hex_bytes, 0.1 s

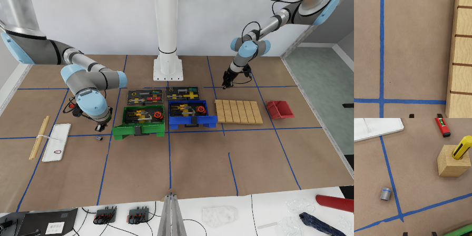R -367 636 259, -33 93 14, 24 -6 97, 34. L 390 683 587, 0 100 0, 6 0 -100, 31. Camera 807, 5 91 42, 100 -5 0

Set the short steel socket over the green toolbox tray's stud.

8117418BC7EA87986B9DF800800800800800800A52
